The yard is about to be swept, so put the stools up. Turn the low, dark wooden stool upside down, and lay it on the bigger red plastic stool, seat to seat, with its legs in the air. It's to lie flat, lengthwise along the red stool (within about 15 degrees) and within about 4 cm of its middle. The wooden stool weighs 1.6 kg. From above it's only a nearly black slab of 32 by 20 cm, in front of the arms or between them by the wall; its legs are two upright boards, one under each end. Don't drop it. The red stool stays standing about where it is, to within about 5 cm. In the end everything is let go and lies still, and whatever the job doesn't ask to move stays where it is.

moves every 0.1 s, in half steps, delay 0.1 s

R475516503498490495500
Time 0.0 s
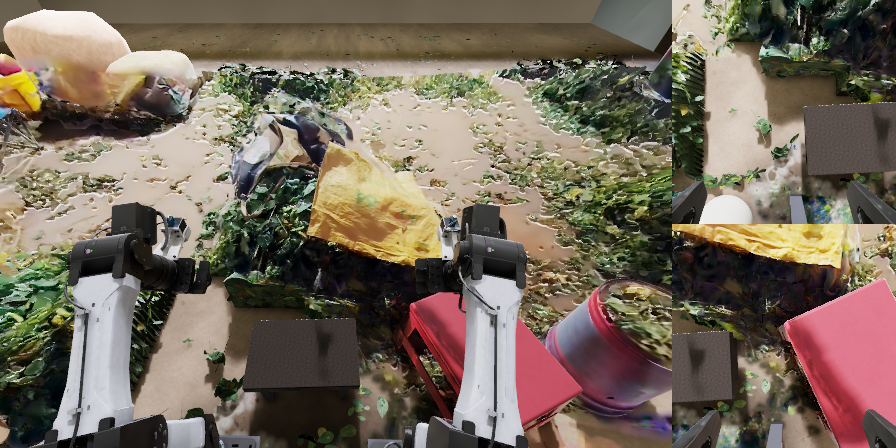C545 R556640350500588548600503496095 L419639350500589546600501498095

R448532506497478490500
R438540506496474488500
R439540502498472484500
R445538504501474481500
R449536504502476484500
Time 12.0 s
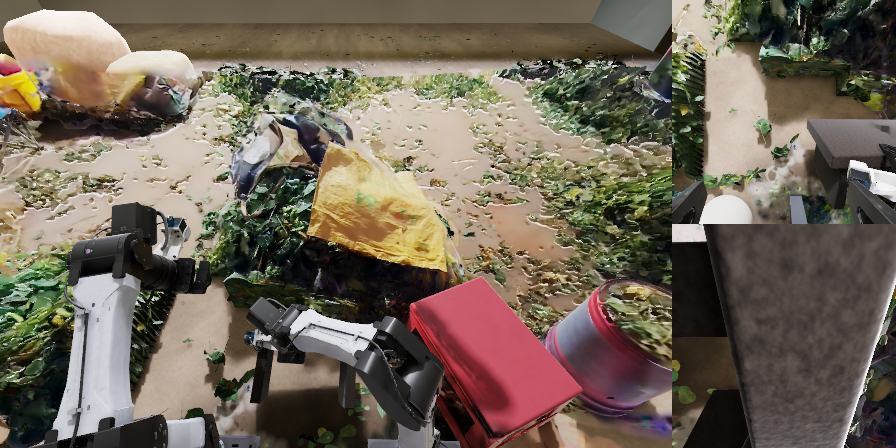C545 R476696343495594535516466593030 L419639350500589546600501498095

R593406515497556514490
R591420508495556513490
R590432505493554512490
R588436505492554514490
R585436503494554515490
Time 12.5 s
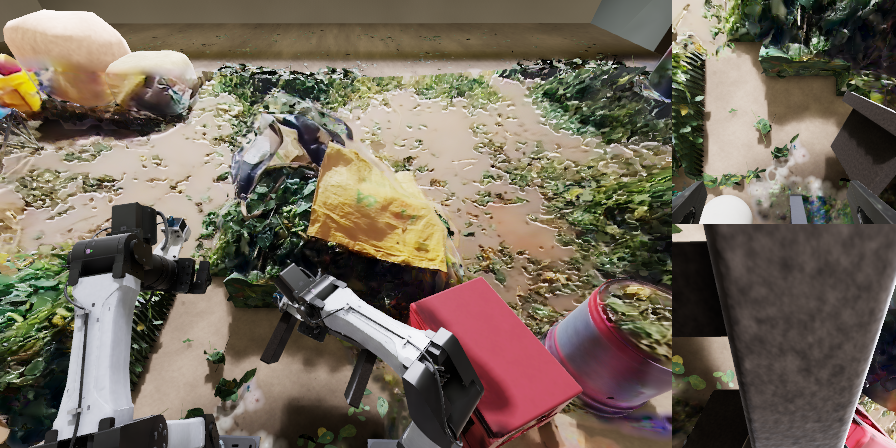C545 R493680349500593536549468581030 L419639350500589546600501498095

R578436503495554519490
R572436503498554523490
R568440501499554523490
R565444500499554525490
R563448497498554527490
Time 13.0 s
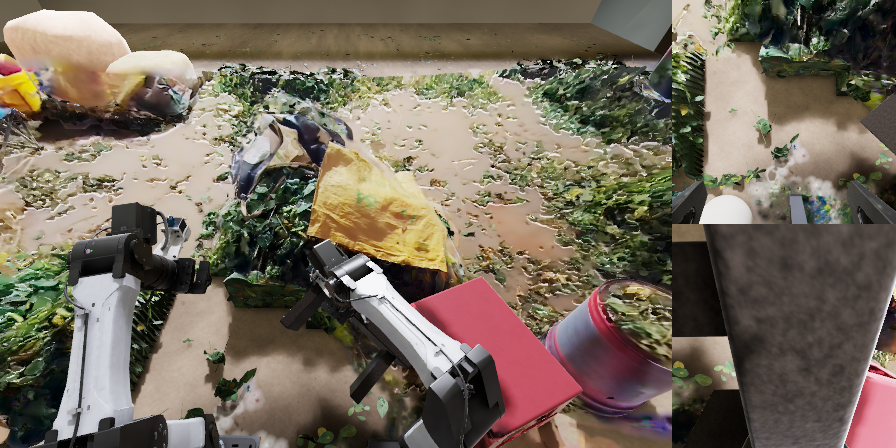C545 R510669353506593537575471559030 L419639350500589546600501498095

R562452496498552527490
R559454497500552528490
R555456496501552530490
R553458495503552531490
R549460496505552532490
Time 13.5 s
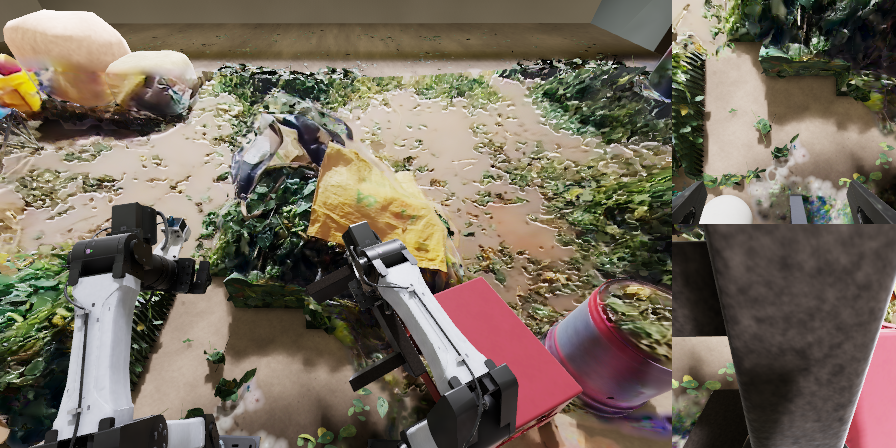C545 R526661355511593535593478530030 L419639350500589546600501498095

R545462494507550533490
R543464493507552533490
R542466493508552535490
R540468492509552536490
R538470491511552537490
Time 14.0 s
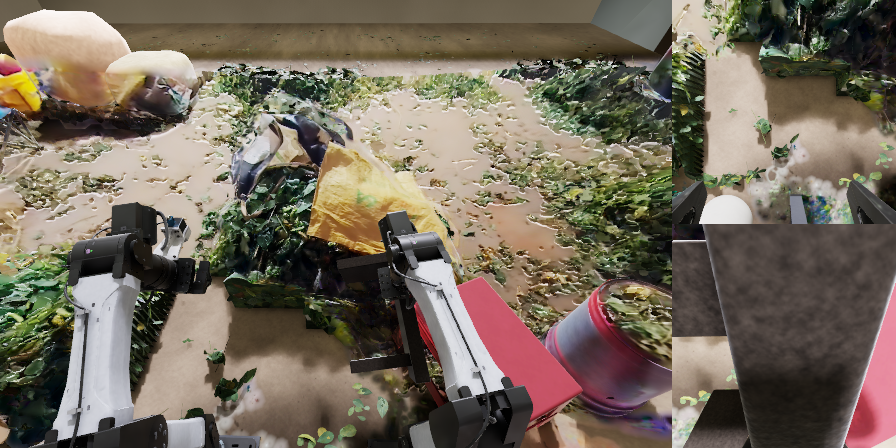C545 R542655353515593533599485497030 L419639350500589546600501498095

R533472492512552535490
R529474492512550535490
R526476495514550536490
R525476497516552536490
R525478497518552537490
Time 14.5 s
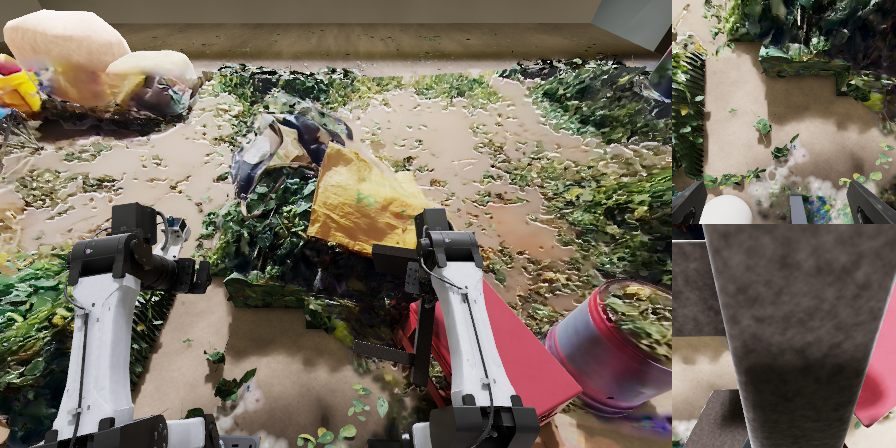C545 R555652349518594529593493465030 L419639350500589546600501498095

R522478498520552538490
R520480499520552538490
R517480500522552537490
R516482504522552537490
R515484506524552537490
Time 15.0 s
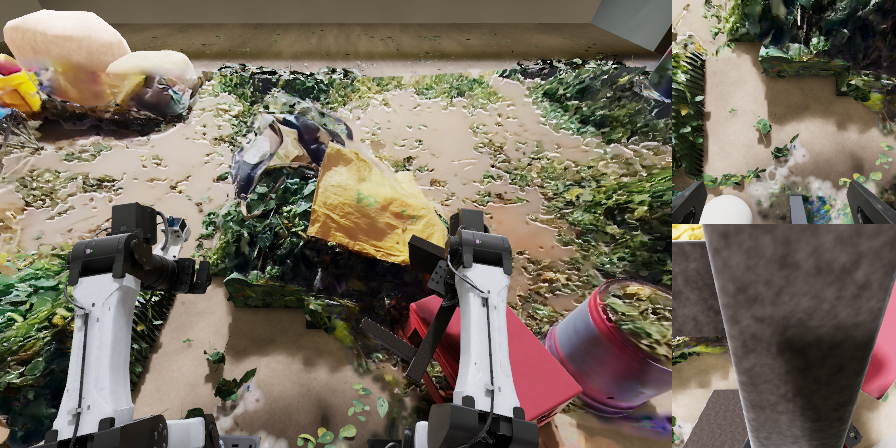C545 R567650344521594526576501435030 L419639350500589546600501498095

R513482510524552537490
R513484511526552538490
R513486516527552536490
R513490520526552538490
R512492524526552538490
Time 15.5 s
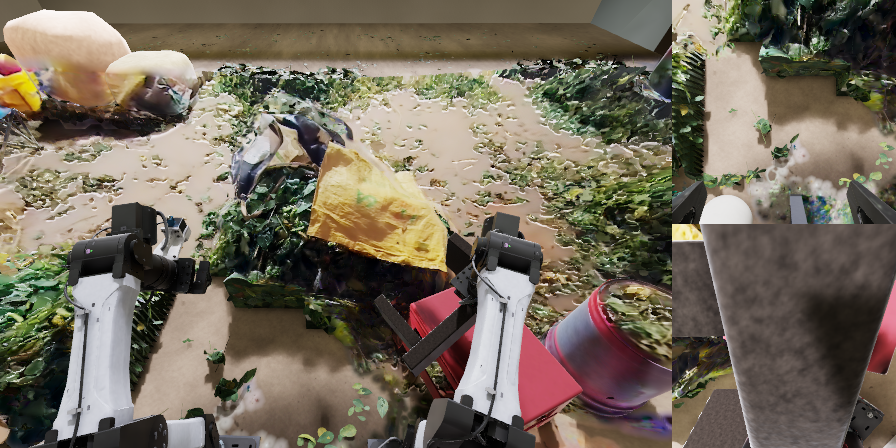C545 R576647338522595523550509414030 L419639350500589546600501498095

R512492529528552539490
R516498536528552539490
R518502541528552539490
R519502544528552539490
R521500545530554538490
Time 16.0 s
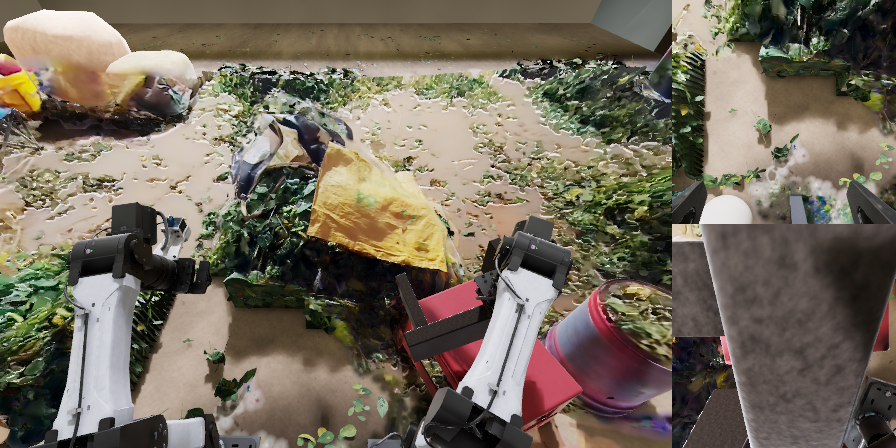C545 R585646334522596519518515403030 L419639350500589546600501498095

R520500547533554537490
R520500547533554537490
R524502548532554534490
R525504551532554534490
R529506552533554532490
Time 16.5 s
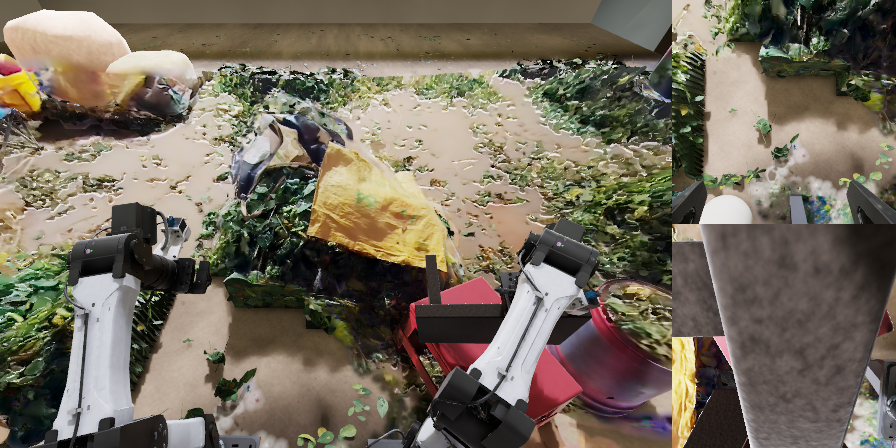C545 R593646332522596515483519403030 L419639350500589546600501498095

R530508555535556531490
R534510554534556528490
R538512556535558527490
R543512560535558525490
R547514561535558520490
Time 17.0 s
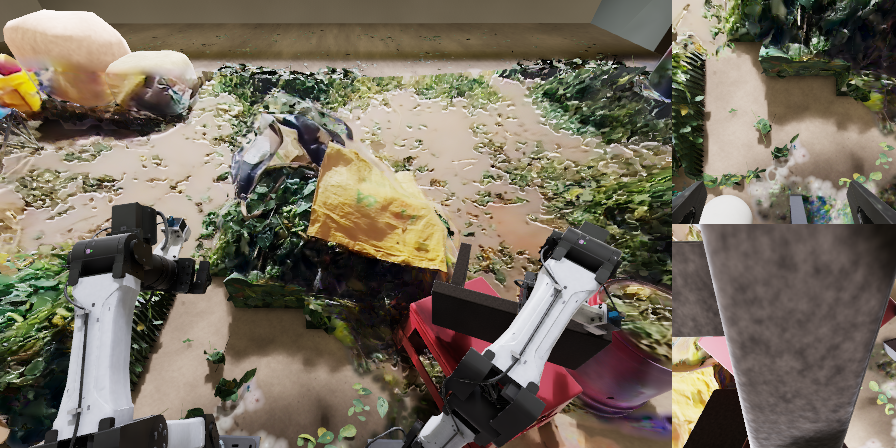C545 R602648331520597510450519415030 L419639350500589546600501498095

R549516562535556516490
R546514563534550511490
R542512562533544509490
R539508560532538506490
R535504559531532504490
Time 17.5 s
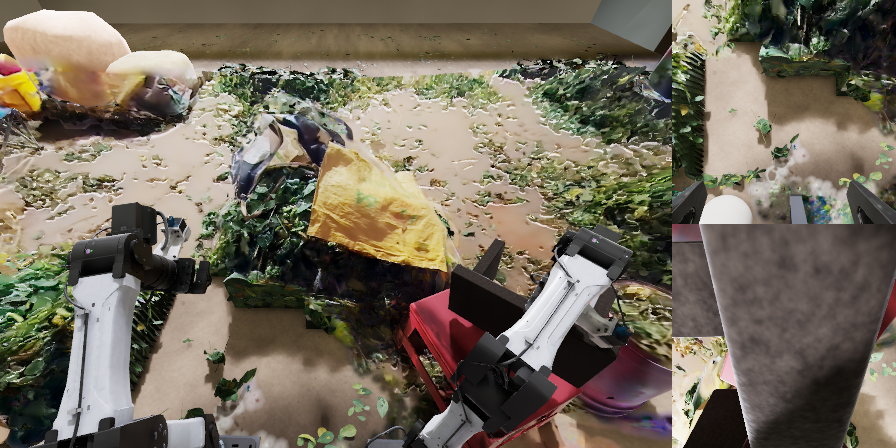C545 R610652333520598507428519433030 L419639350500589546600501498095

R532502556531526504490
R530502555529524503490
R531502553530522501490
R531502553528522500490
R531502553528520500490
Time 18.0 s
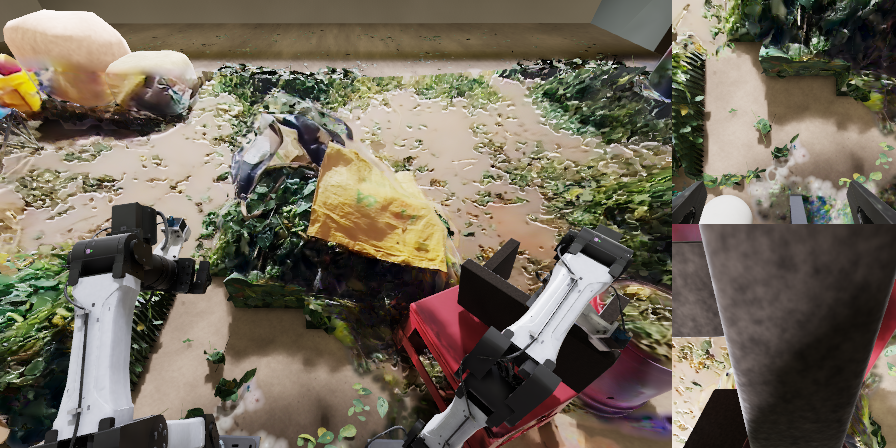C545 R613654334521598506421520442030 L419639350500589546600501498095

R527500551528516500490
R523498550528512500490
R521496549528508500490
R520494549528506500490
R518494546528506500490
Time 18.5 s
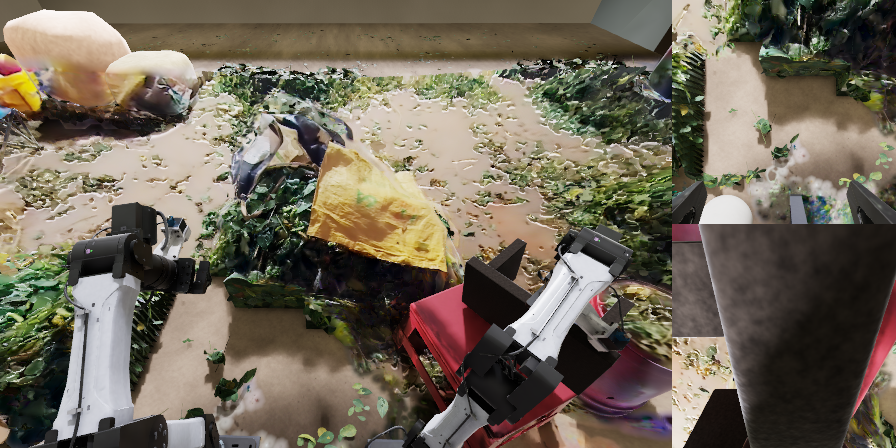C545 R614655334522598505419521445030 L419639350500589546600501498095

R518494548528506500490
R516494547526504499490
R513494544523502501490
R507492537520500499490
R502492527515498500490
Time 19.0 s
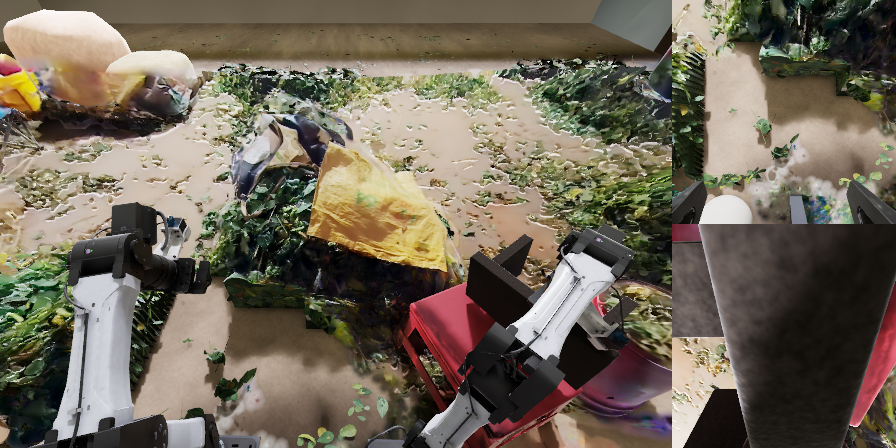C545 R616655338522597511417525450030 L419639350500589546600501498095

R498494516511498500490
R497494507
R497496503
R496496499
R498496499
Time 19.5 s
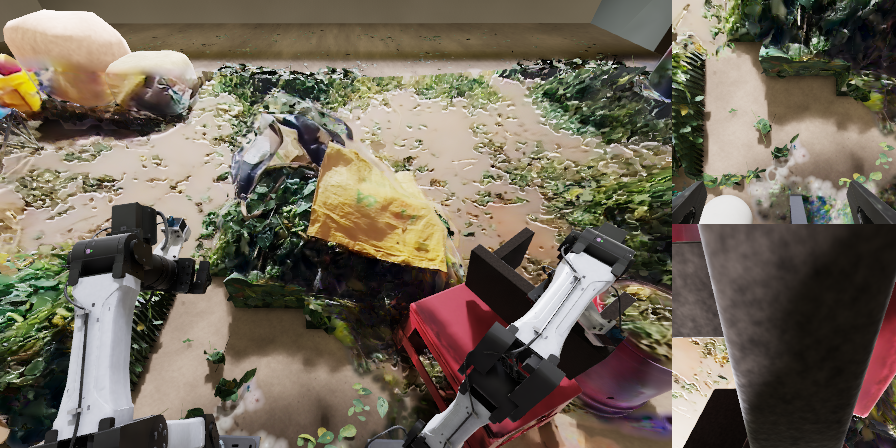C545 R617655340522596515417526452030 L419639350500589546600501498095

R498496499
R498496499
R498496499
R498496499
R498496499
R498496499
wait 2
R504500501501504498490
R508502501501508498490
R514506503499510497490
R518508503499514497490
R520510504499514497490
R518510503499512497490
R516510502497508497490
R514510501496506499490
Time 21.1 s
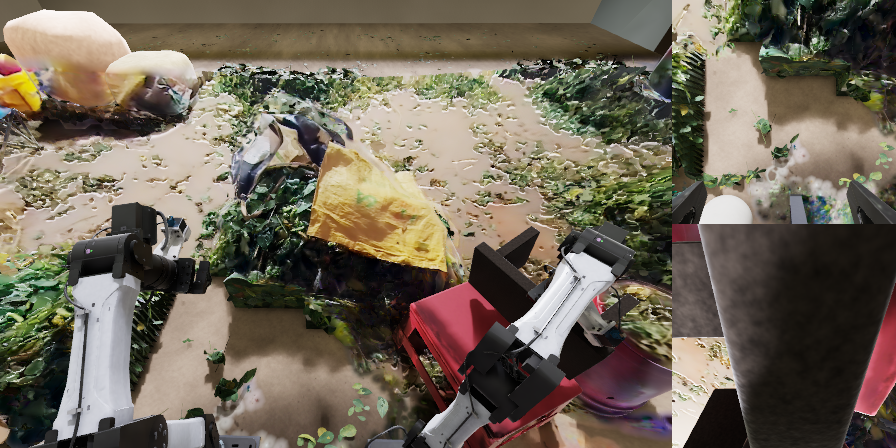C545 R617654340523596516415528456030 L419639350500589546600501498095

R514510501496506499490
R513512501496506499490
R513510501
R512510503
R509510504
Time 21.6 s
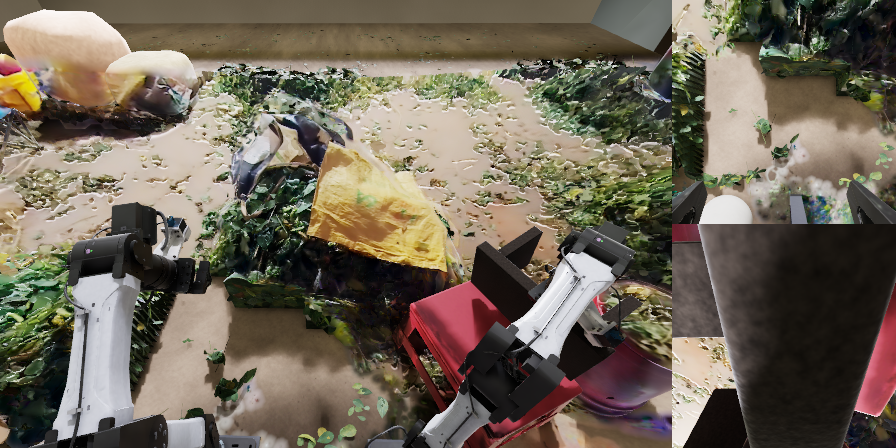C545 R618655340524596515414528458030 L419639350500589546600501498095

R506508502
hold
hold
R498496499
R496496499
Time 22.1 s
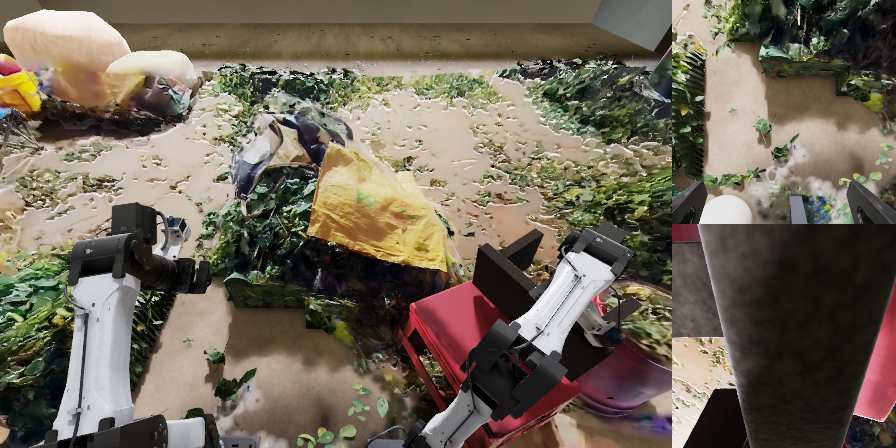C545 R619656341524596514414528458030 L419639350500589546600501498095

R496496499
R496496499
R499496497
R499496497
R498496499
R496496499
R496506500
R497516503
R497532503
R497546501
R494550498
R491540496
R487528490503500493490
R488532487504500491490
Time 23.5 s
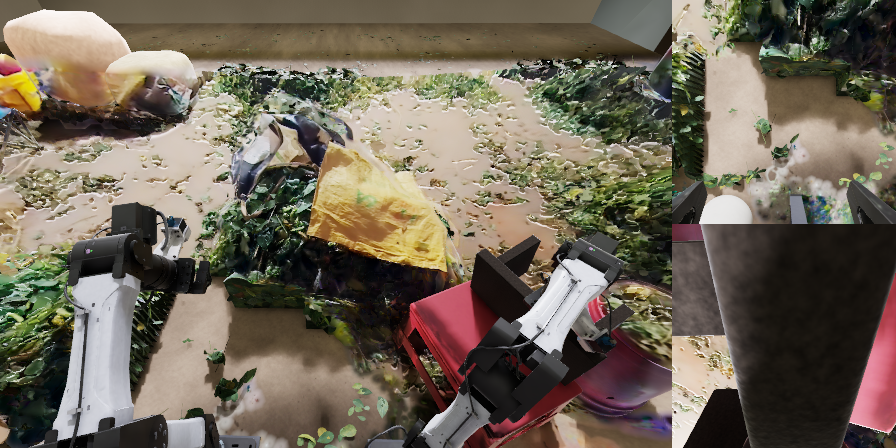C545 R619663340524596514413528459030 L419639350500589546600501498095

R473536481507500481490
R460538476511500472490
R452540475512500464490
R452544475512500464490
R470538484508500475490
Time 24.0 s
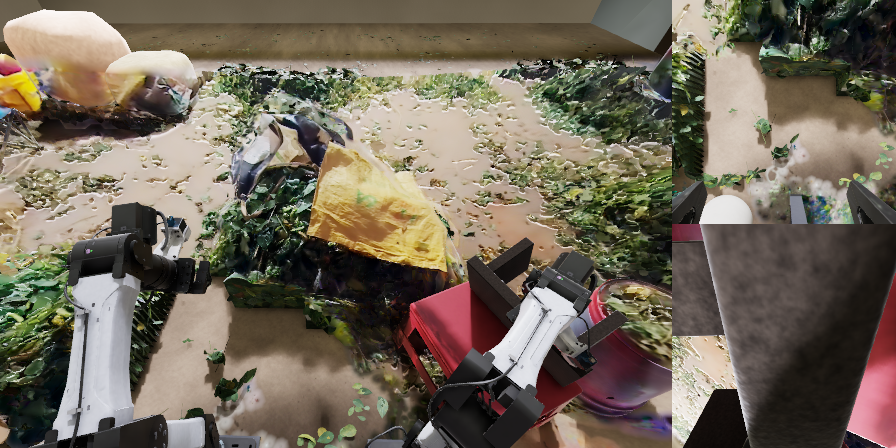C545 R611666336542587524420548464030 L419639350500589546600501498095

R476534484507500477490
R481534488507500477490
R481534488508502475490
R487532490507502477490
R491530494504502480490
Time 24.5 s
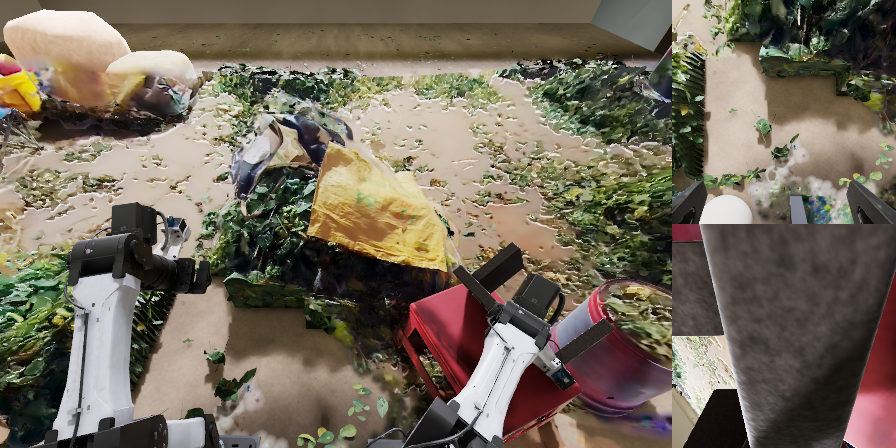C545 R604669332553579530428561467030 L419639350500589546600501498095

R497530497503502482490
R499530497503502482490
R501530498505502483490
R501530498504502484490
R503528499501504486490
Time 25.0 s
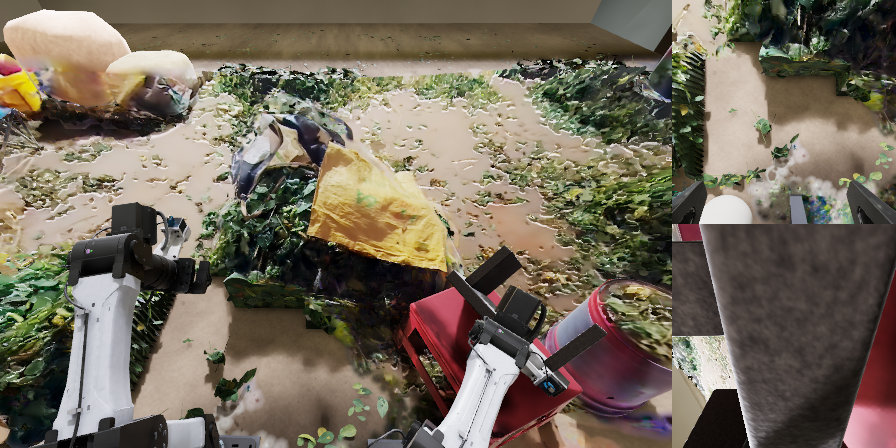C545 R601671331560573534434568469030 L419639350500589546600501498095

R507524503500504489490
R509522504499504491490
R513522505498504493490
R514520503498502493490
R513520505498502493490
R513520505498502493490
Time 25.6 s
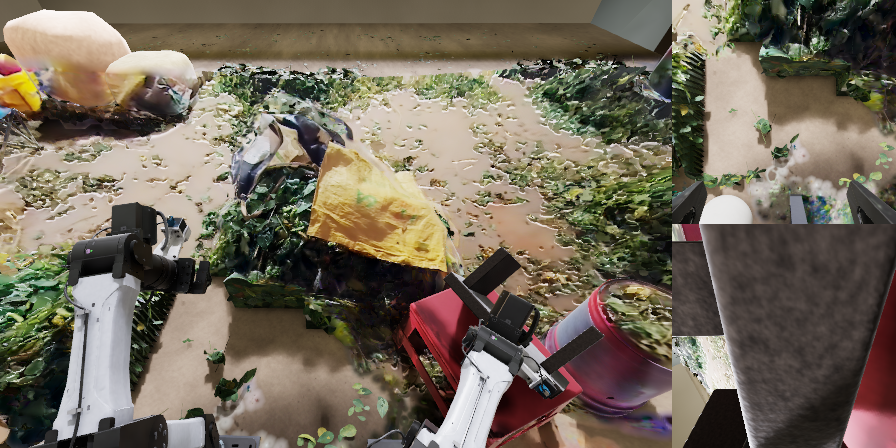C545 R600671330561571534435570470030 L419639350500589546600501498095

R513520505498504493490
R515518506498504495490
R514516503
R513514501
R511514500
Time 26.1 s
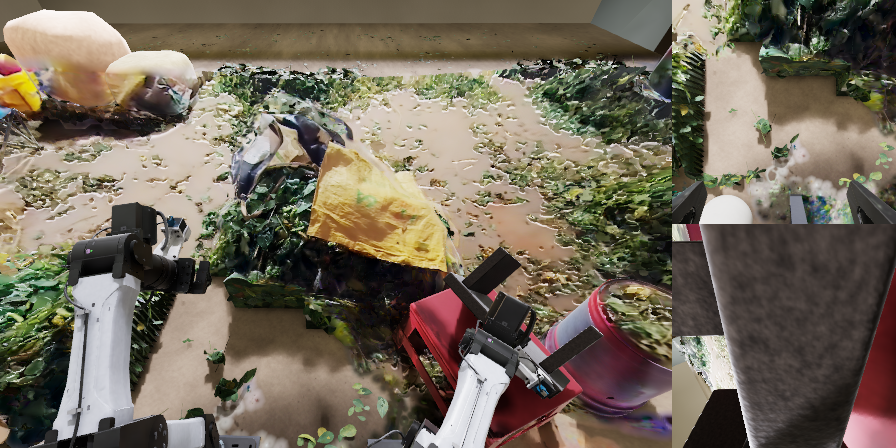C545 R601672331563569535437572471030 L419639350500589546600501498095

R511514500
R511514500
R511514500
R511512500
R509512499
R507512498
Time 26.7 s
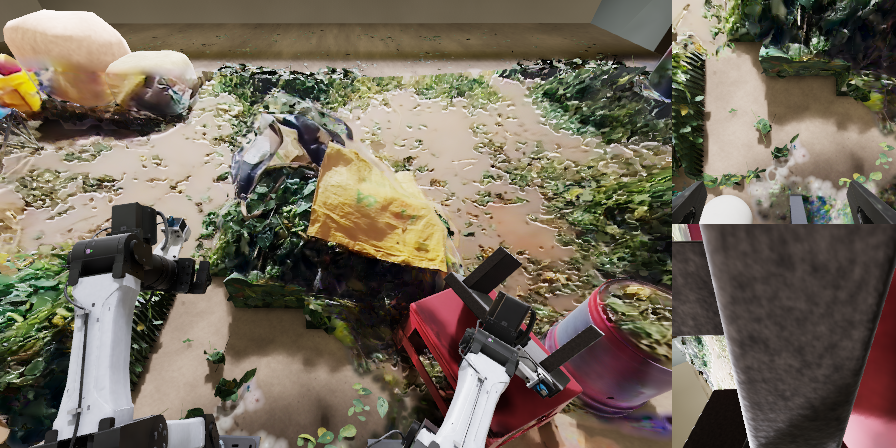C545 R601672332564569535437573471030 L419639350500589546600501498095

R503510497
R502510494
R502510494
R502510494
R500510494
R500510494
R500510494
R500510494
R500510494
R500510496
R500510496495500502523
R500510494495500502523
R498510493495500502520
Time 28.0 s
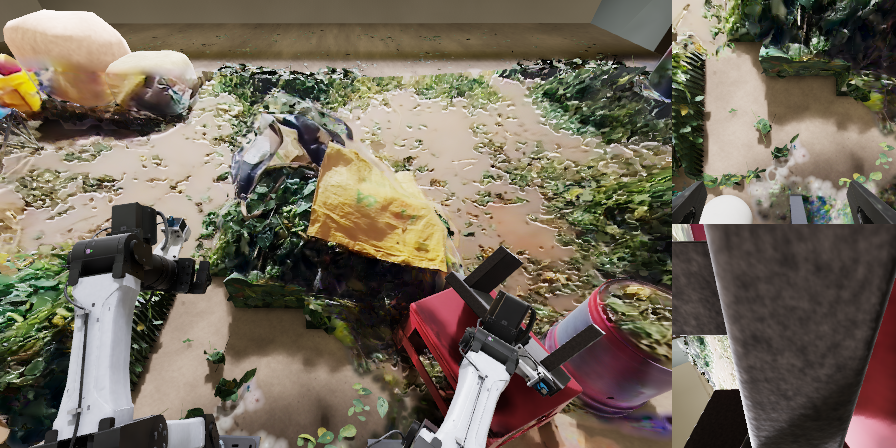C545 R603671333566566536440575474052 L419639350500589546600501498095

R487524489490498509500
R484528487489498511500
R484528487489496511500
R485536488493496512500
R488542491496496511500
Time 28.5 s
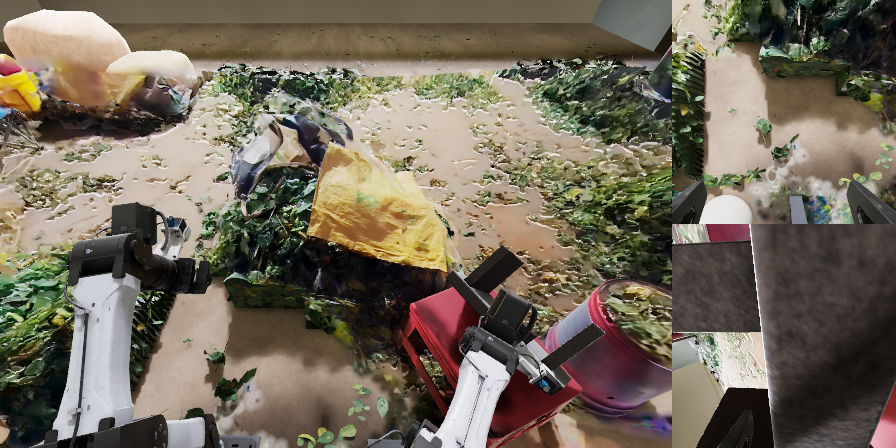C545 R604670333567565536440576474052 L419639350500589546600501498095

R485546490496496511505
R485538490497498507505
R486526492
R488518493
R486518492
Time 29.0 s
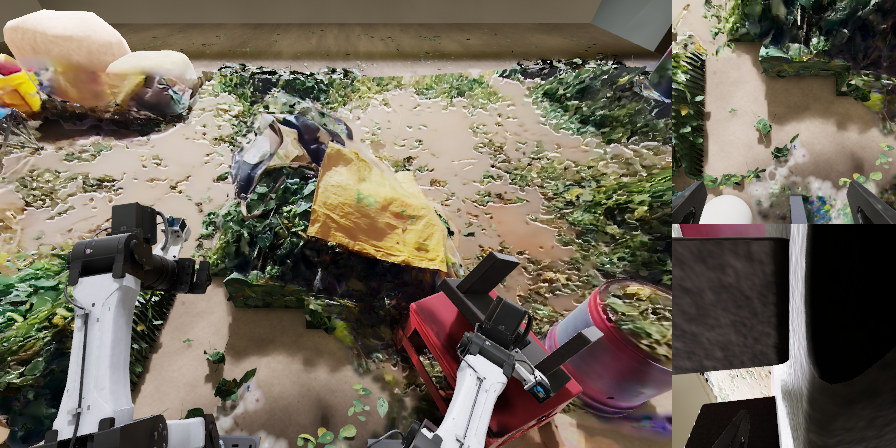C545 R602677332564568535438573471057 L419639350500589546600501498095

R485518494
R489512496
R490506498
R494500500
R493500502
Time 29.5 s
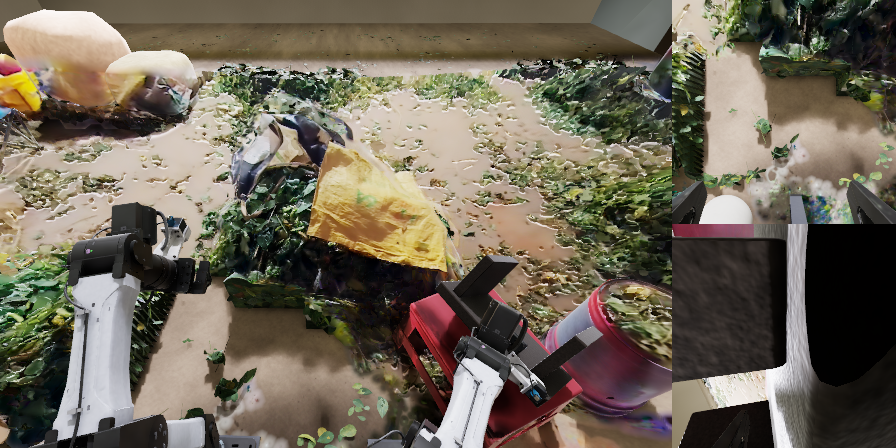C545 R601679331565568534438573471057 L419639350500589546600501498095

R493500502
R493500502
R493500502
R493498502
R493498502
R495498502
R495496502
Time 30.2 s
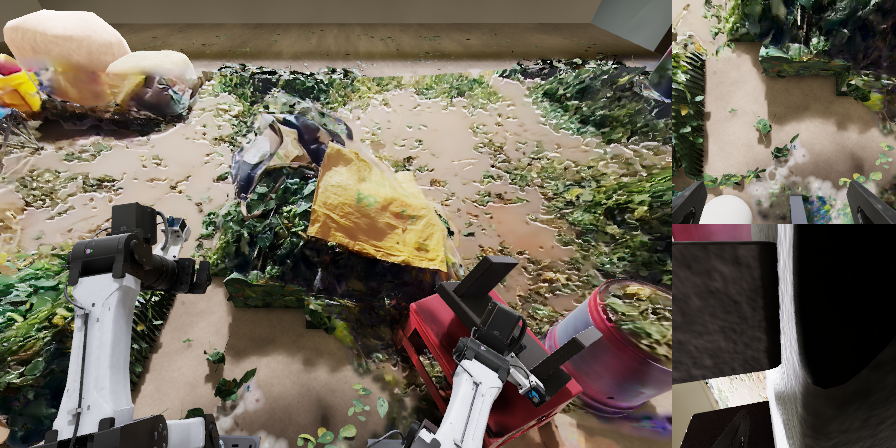C545 R601679330565568534438573472057 L419639350500589546600501498095

R497496503
R495498502
hold
hold
hold
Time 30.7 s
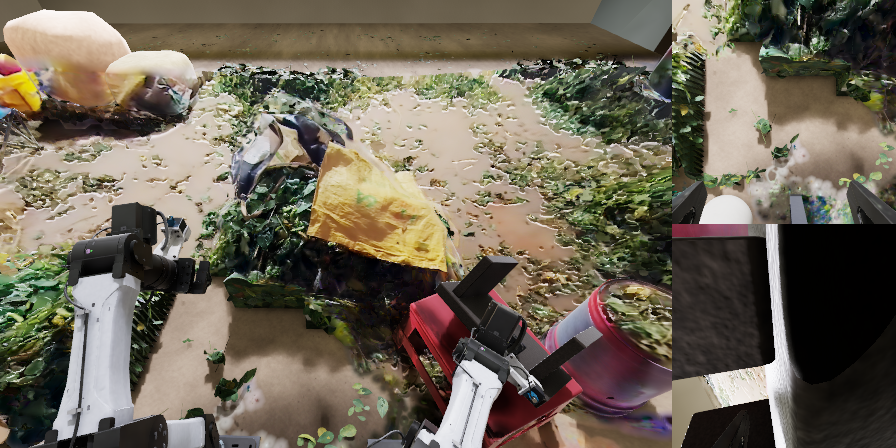C545 R600679331564568535437573473057 L419639350500589546600501498095

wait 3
R491520494500500500507
R482544491500500500507
R474562485498500499510
R472570483498500499507
R480556486499502497508
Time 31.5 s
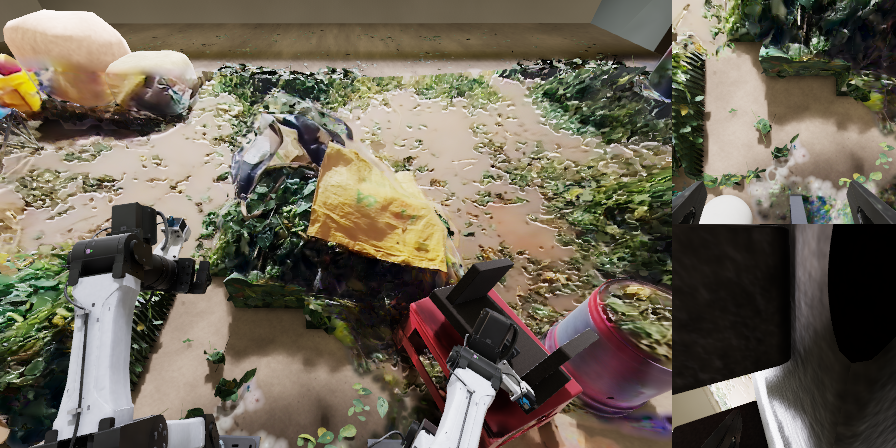C545 R595688328561571536436570470071 L419639350500589546600501498095

R487538489503506493505
R494520493506506490500
R498510493507508488500
R499496491504506491500
R495492490500504496500
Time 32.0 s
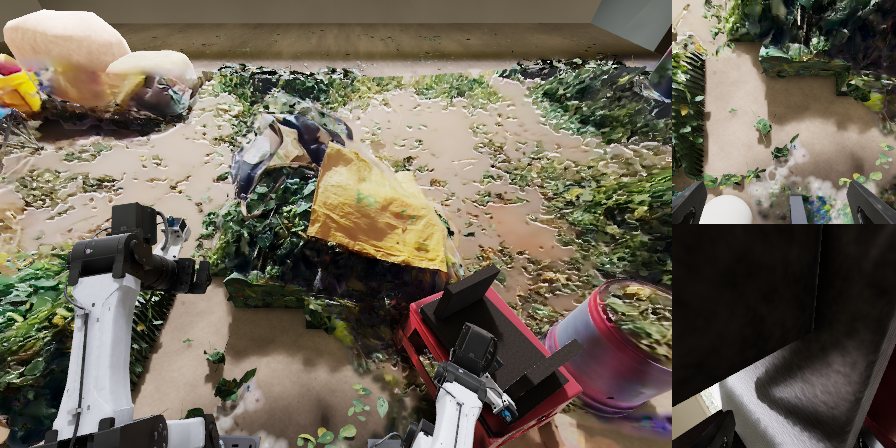C545 R590696326559572537435569469076 L419639350500589546600501498095

R491494486497502503500
R487496484493500506500
R485476483488498515500
R478468479476496527500
R480448475468496539500
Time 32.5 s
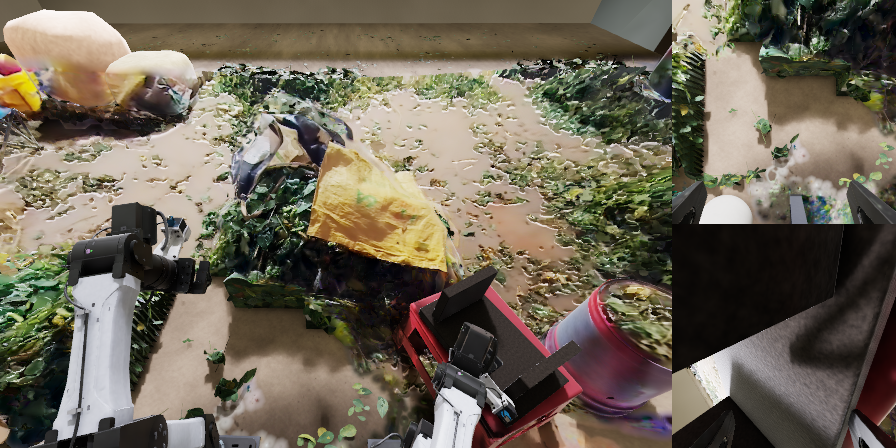C545 R587689327555573540433568470077 L419639350500589546600501498095

R480438469461496545500
R471488459456494541500
R470520460464490527500
R470542462469488518500
R473542464473492513500
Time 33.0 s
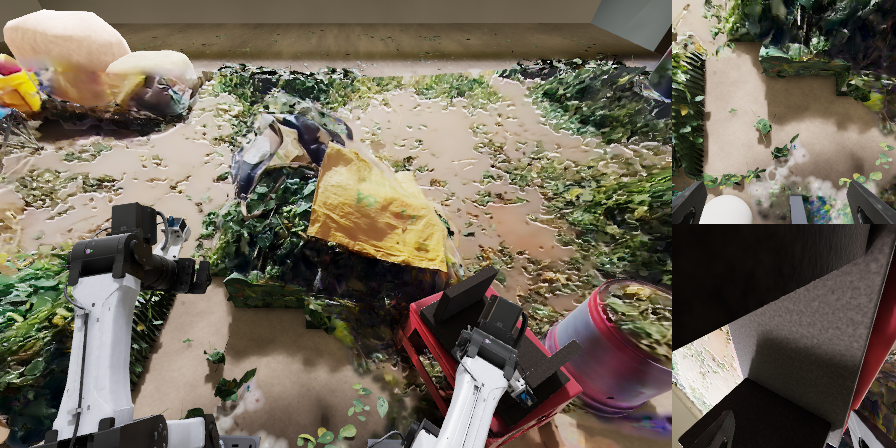C545 R588676328545582535424556466076 L419639350500589546600501498095

R478542463475494514500
R480540464475496514500
R481540467478498513500
R483534472480500512500
R485526477486500509500
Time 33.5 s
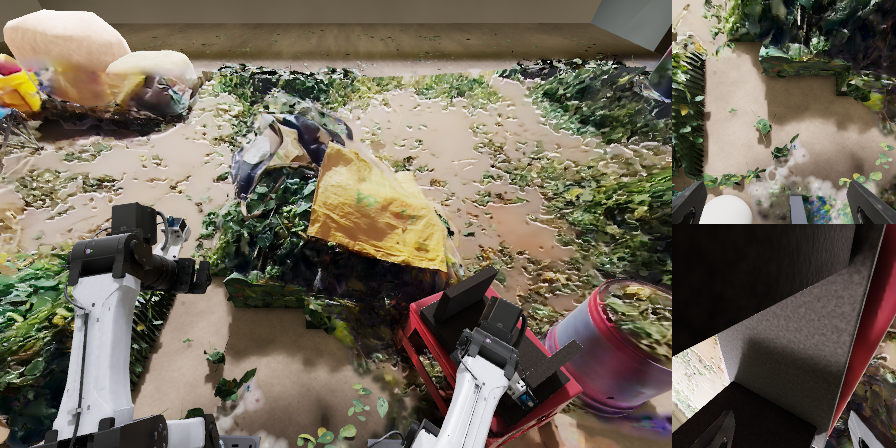C545 R586679325541586531424551460076 L419639350500589546600501498095

R490520483491502505500
R494512489495502502500
R498508495
hold
hold
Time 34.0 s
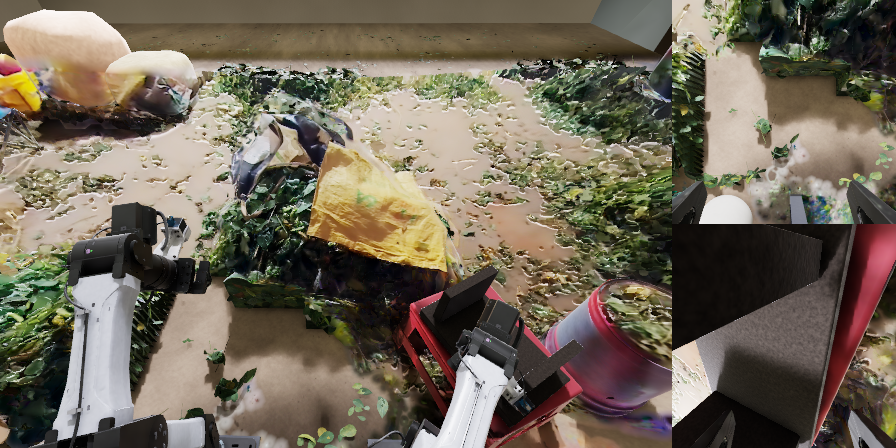C545 R585682323538588527422546457076 L419639350500589546600501498095

hold
R504498500
R504498501
hold
R501498503
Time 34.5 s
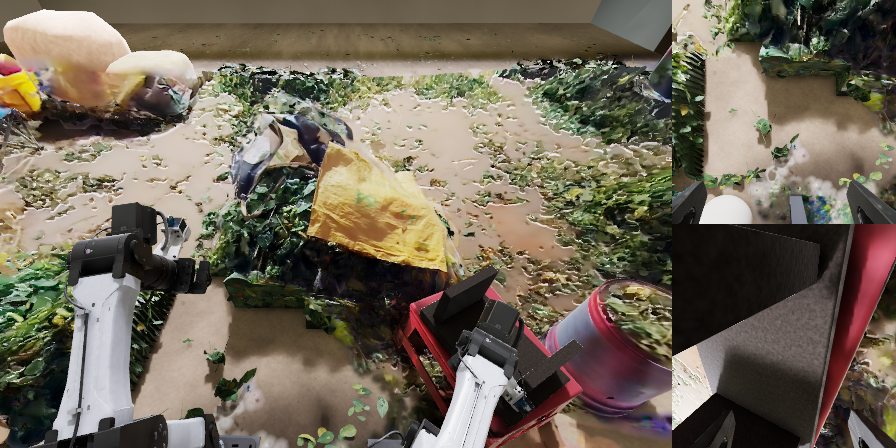C545 R585682323539588526422546458076 L419639350500589546600501498095

R501496503
R501498503
hold
hold
hold
hold
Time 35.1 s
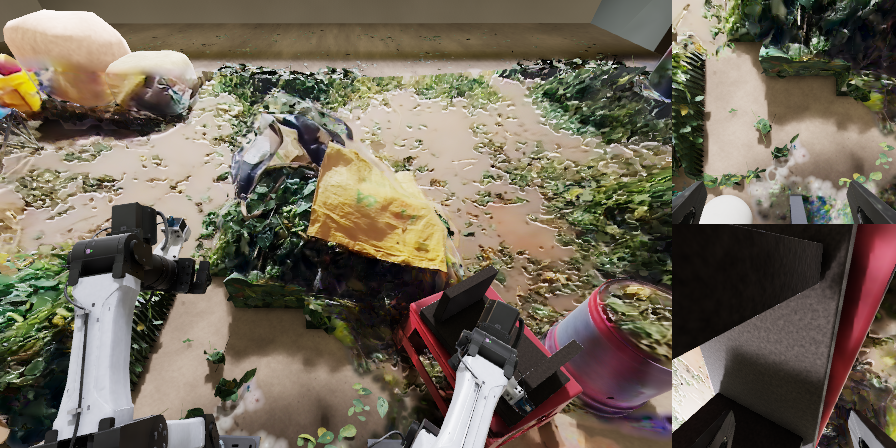C545 R585682323539588527422547459076 L419639350500589546600501498095

hold
hold
hold
hold
hold
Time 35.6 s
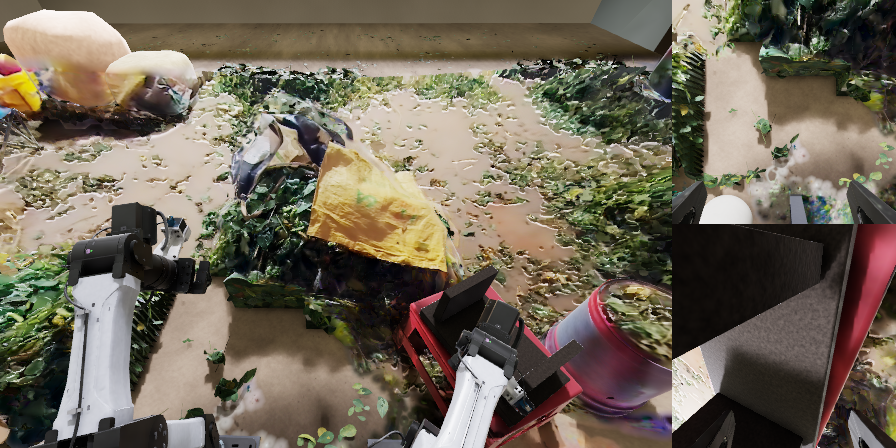C545 R585682323539588527422547459076 L419639350500589546600501498095

hold
hold
hold
hold
hold
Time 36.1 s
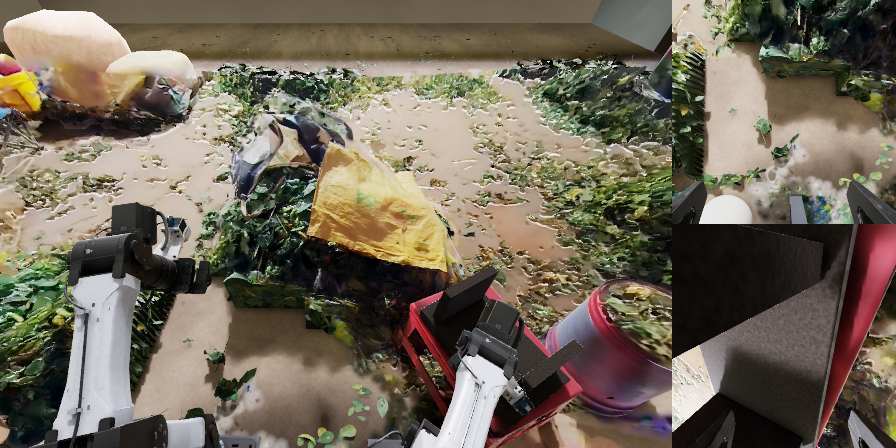C545 R585682323539588527422547459076 L419639350500589546600501498095

done
